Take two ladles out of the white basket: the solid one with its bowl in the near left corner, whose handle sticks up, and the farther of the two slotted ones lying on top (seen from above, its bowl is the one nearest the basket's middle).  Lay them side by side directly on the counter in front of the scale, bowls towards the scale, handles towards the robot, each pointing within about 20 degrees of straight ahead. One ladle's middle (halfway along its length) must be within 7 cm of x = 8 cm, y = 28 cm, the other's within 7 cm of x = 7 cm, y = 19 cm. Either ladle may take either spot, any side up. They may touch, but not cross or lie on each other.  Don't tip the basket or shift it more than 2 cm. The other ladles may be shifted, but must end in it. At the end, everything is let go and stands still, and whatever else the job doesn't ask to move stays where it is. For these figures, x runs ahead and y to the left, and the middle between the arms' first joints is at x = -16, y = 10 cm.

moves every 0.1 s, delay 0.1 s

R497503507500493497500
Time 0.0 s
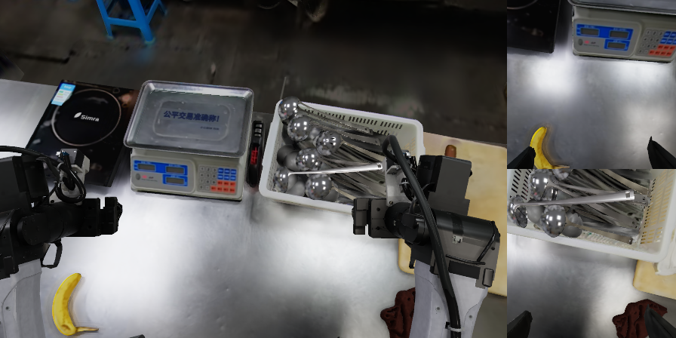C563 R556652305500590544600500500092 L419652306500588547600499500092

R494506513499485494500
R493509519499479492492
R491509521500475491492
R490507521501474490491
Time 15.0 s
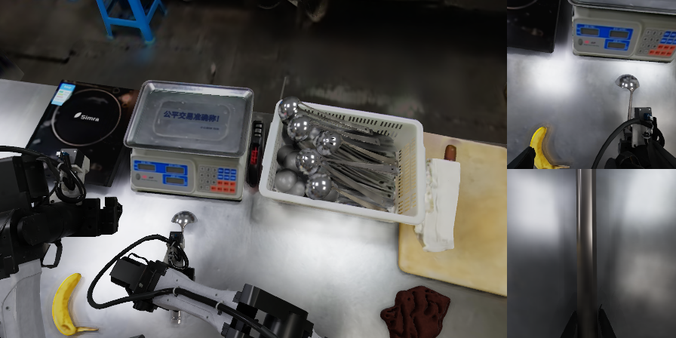C563 R447721285499597526600501499014 L419652306500588547600499500092

R500521500503499496490
R500523500503499496490
R502524499502499495490
R505523498502499494490
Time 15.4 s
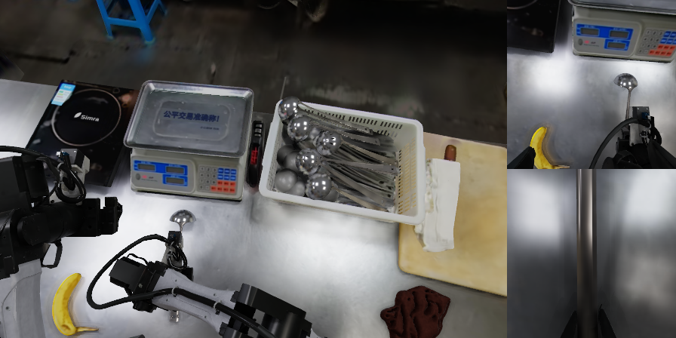C563 R446722286498596528600503498014 L419652306500588547600499500092

R506523497501498494490
R506522496501498494490
R507522496501498493490
R508522496501498493490
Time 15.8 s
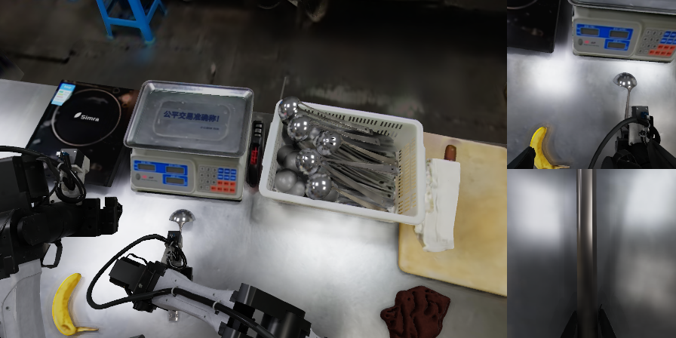C563 R445723286497596529600503498014 L419652306500588547600499500092

R507522496501498493490
R507522496501498493490
R507522496501498493490
R507522496501498493490
R507522496501498493490
R507519495500499494490
R507517495499499495490
R507517495498499495490
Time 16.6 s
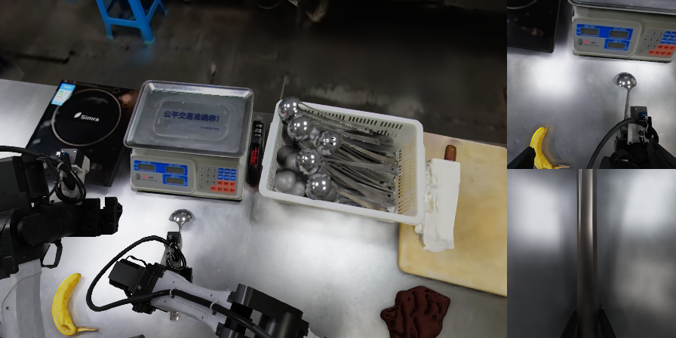C563 R445724287499595531600502499014 L419652306500588547600499500092

R507509495498499495531
R507500495498499495531
R505484495499499496522
R502467498
R500447504502498502500
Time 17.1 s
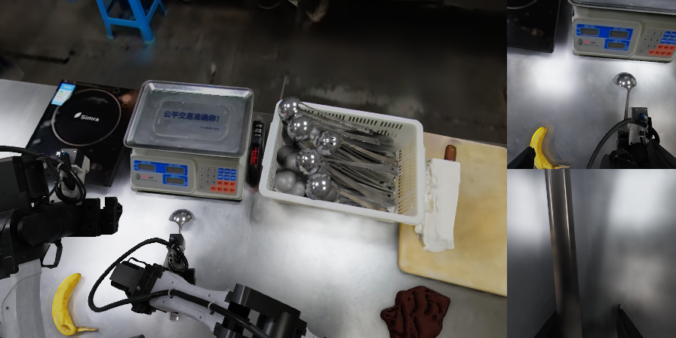C563 R449725285506596528600494499044 L419652306500588547600499500092

R497430509503497506500
R510426518506492508500
R521425525508487510500
R533436529509486507500
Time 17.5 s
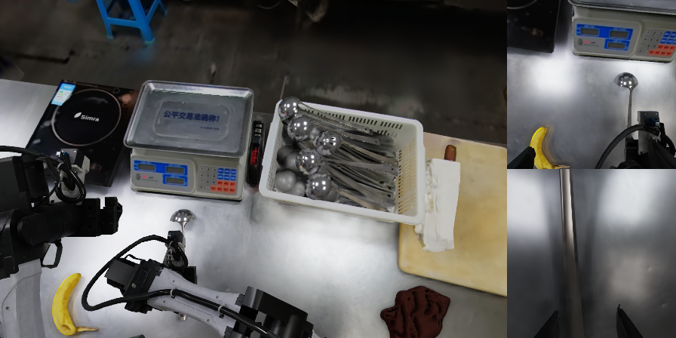C563 R453713285507596527600491504044 L419652306500588547600499500092

R539451527508485503500
R536462523508485501500
R536464522508485500500
R535461522508486501500
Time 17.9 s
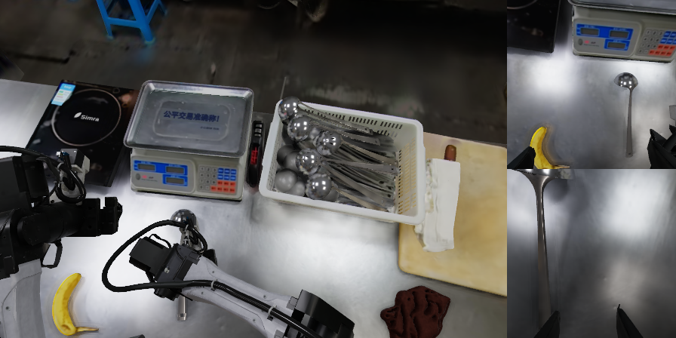C563 R464702291501595531598493516044 L419652306500588547600499500092

R535460522509486502500
R535460522509486502500
R536461521508486501500
R535463519507486501500
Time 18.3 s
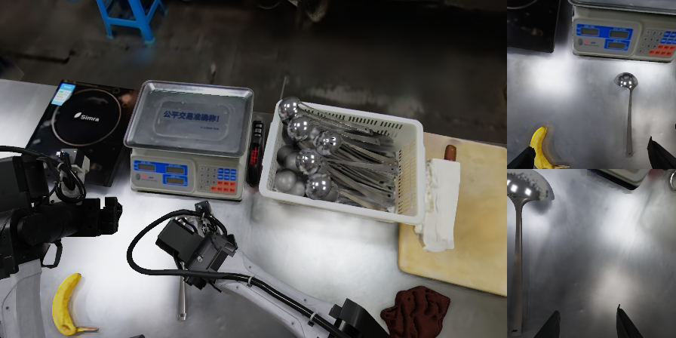C563 R476694297498594535596492528044 L419652306500588547600499500092

R535464518507485501500
R536465516507485501500
R535465516507485501500
R535466515507484500500
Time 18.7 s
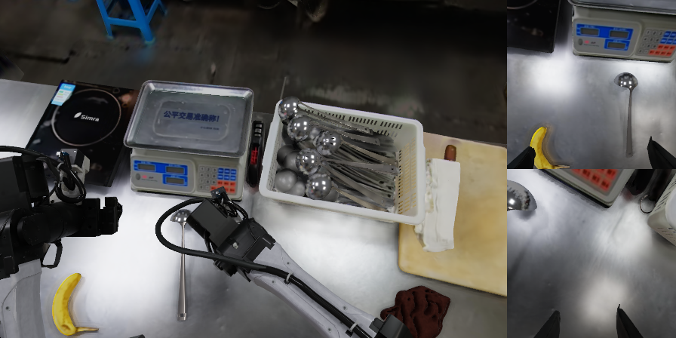C563 R487686304494592538592490538044 L419652306500588547600499500092

R536467515507484500500
R536468514507484500500
R537470513507483500500
R537471513507483500500
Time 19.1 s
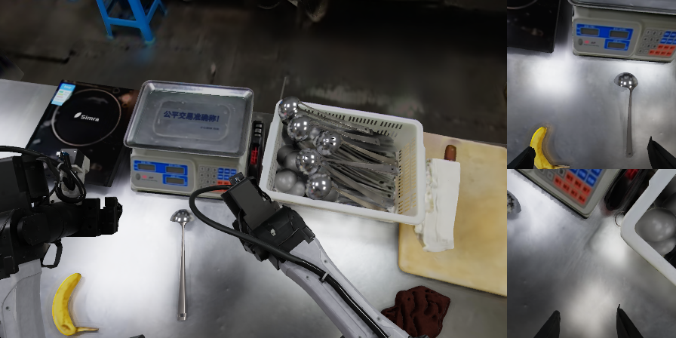C563 R499680310491591541587488547044 L419652306500588547600499500092

R535472513507483500500
R534473514508482500500
R534472515508481500500
R533470516509482501500
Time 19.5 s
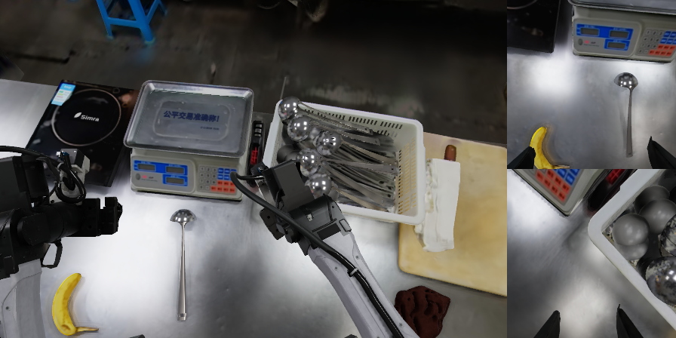C563 R512678316487591540581486557044 L419652306500588547600499500092

R531468519511481501496
R530469521512481501500
R529473521511481501500
R529479523510481500500
